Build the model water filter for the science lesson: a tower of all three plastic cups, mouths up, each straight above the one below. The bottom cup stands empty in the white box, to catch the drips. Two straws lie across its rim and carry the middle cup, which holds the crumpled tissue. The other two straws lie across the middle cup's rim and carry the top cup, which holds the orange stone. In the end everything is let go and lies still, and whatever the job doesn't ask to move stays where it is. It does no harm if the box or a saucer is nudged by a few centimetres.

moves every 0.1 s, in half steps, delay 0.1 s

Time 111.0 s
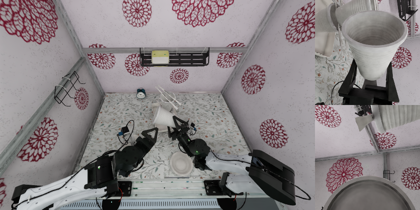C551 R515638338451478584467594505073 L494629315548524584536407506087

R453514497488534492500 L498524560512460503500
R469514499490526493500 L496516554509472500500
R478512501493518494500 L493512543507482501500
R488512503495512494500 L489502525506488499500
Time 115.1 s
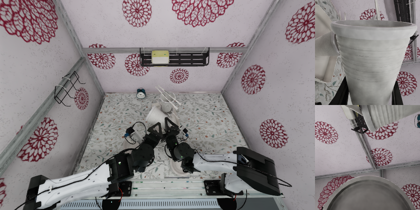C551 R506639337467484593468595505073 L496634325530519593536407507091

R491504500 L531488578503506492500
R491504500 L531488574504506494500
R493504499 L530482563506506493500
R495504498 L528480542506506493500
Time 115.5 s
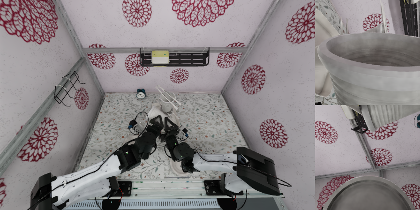C551 R506639337467485593469595504073 L497637337528521594537407510091

R495500498 L520482530504506494500
R497500499 L516478517504506494500
L510476509506504493500
L511476504506504495495
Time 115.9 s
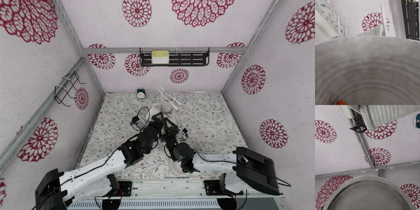C551 R506640337466485593469595504073 L499637342529521593536407510091

L508480503505504496495
L508484503503502497492
L508484503503502497492
L508482503505502496492
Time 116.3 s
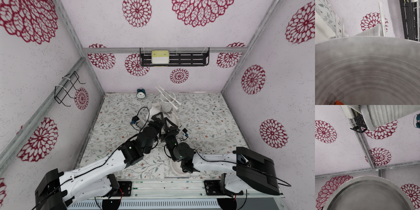C551 R506639337467485593469595504073 L499637342529520594536407509085

L508482503503502497495
L508482503503502497495
L509490500503504497506
L508498499502504499500
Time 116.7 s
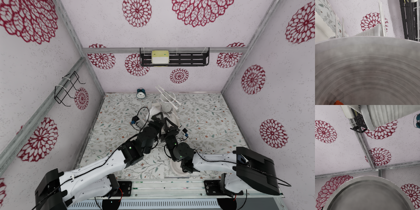C551 R506639337467485593469595504073 L499637342529520594536407509085

L508498499
L506498499
L507496501
L507498501
L508498499
L508496499
L506496499
L507496501
L507496501
L508498499
L507496501
L506496499
L507496501
L508496499
L506496499
L506496499
L507498501
L508496499
L508496499
L506496499
L507496501
L507496501
L507498501
L506496499
L506498499
R497502499500500500519 L506498499
R497502499500500500519 L506496499
R503502501500502500512 L506496499
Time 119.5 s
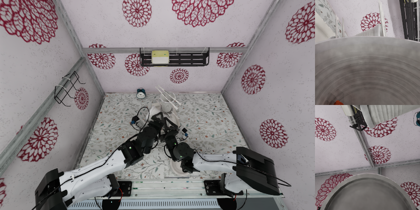C551 R504639337464485592470595504085 L499637342529520593536407509085

R511500506499508503500 L506496499
R516498506500510504500 L506496499
R517498508498512505500 L506496499
R539498489501518506500 L506498499
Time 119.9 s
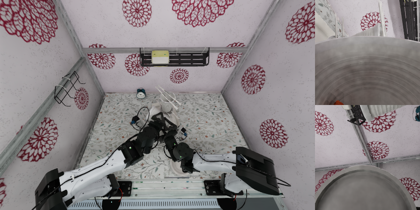C551 R503640336461485591472596504090 L499637342530520593536407509085

R561496470503526507500 L504498500
R560512429508514483500
R551522398513500461500 L501494502
R563494441526496436500 L513474510510508507500
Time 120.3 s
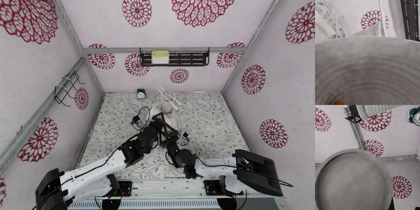C551 R506645327458487590481598505091 L500637342530521593537407509085

R574464500538498419500 L525456517519514518500
R587432547550502412500 L534434537531520534500
R580426552554498406500 L538412551540522546500
R570440543555492397500 L541390572550526559500
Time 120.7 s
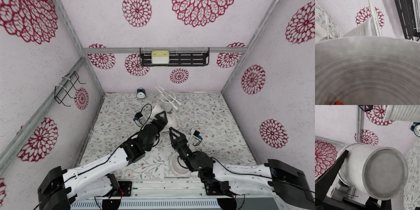C551 R517637324448486584514596525091 L503634345534518592547412500085

R564448540555490392500 L545378581557528569500
R564438540555492397500 L547374591560530576500
R567430538556492400500 L550376592562532580500
R566430536552496407500 L548386588563530577500
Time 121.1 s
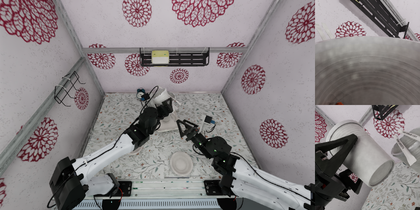C551 R529627332440491579555567549091 L508618360540507591571434474085

R567430533549498414500 L546396583562528575500
R557442529541498425500 L542420573559524568500
R552450529534500434500 L537434569557520560500
R542458525527502448500 L530484557544516548500
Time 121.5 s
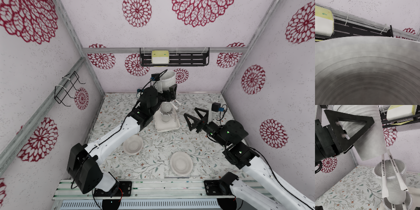C551 R539618338436499577573531561091 L513605374548498588583468454085

R538460522523504459500 L522524549533512540500
R533466516518506472500 L513548529520508526500
R530462513516508482500 L507556516512506517500
R524462509514510492500 L502546505506504508500
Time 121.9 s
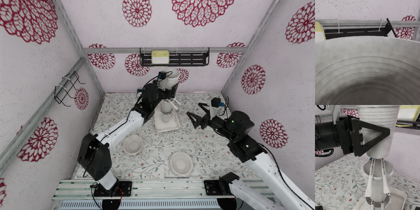C551 R543616341433508574574505567091 L517609383555497584584496445085

R522462510511512500500 L502532504504502505500
R525464511510514502500 L499512503
R525460513511516504500 L497502503
R526458515511516506500 L497498503
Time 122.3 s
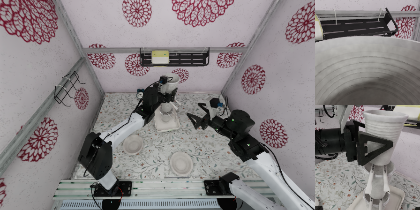C551 R543617341432511572573501569091 L517615383556499583583500444085

R525456513510518509500 L497498503
R526456515510518509500 L498500505
R526456515510518509500 L497502503
R526456515510518509500 L497500503
R526456515510518509500 L497502503
R526456515510518509500 L498502505
R523458512510516507500 L497502503
